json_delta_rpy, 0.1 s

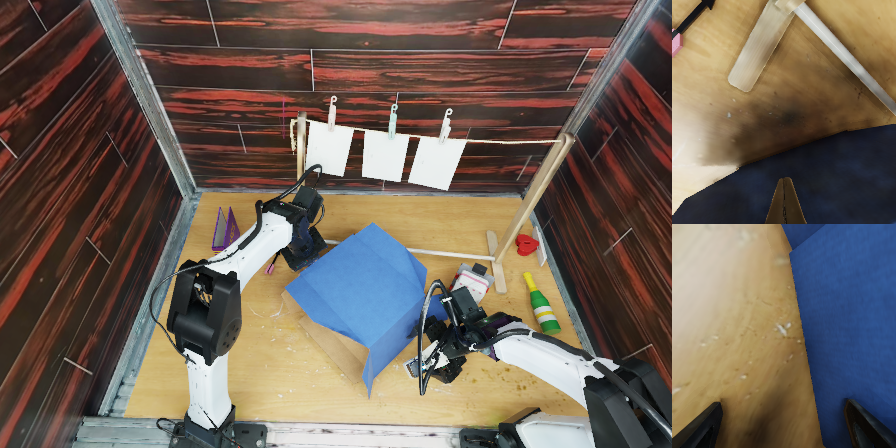R 191 -143 36, 7 46 -88, 82 48 32, 91. L 399 133 120, 22 -15 -96, 50 -83 24, 0. Camera -101 53 893, 63 2 -78, 3 -100 0

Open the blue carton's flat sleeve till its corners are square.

{"right": {"grip": 1.00}, "left": {"position": {"x": -1.9, "y": -1.3, "z": 0.1}, "grip": 0.01}}
